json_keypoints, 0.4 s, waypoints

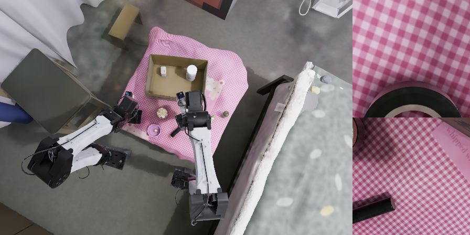R 283 -106 137, 13 15 -98, 64 -77 -3, 61. L 240 173 16, 27 4 -96, 17 -99 0, 85. Camera 154 -94 930, 15 4 -99, 29 -96 0
{"right": {"points": [267.0, -124.8, 255.0, 257.2, -75.3, 138.8, 308.7, -137.5, 136.1]}, "left": {"points": [207.9, 167.6, 131.7, 249.2, 120.9, 16.4, 231.5, 224.6, 16.1]}}

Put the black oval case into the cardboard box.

{"right": {"points": [374.4, -33.3, 269.6, 385.5, -3.2, 152.3, 402.2, -39.8, 151.3]}, "left": {"points": [208.5, 168.0, 130.1, 249.5, 121.1, 14.6, 231.4, 225.8, 14.5]}}
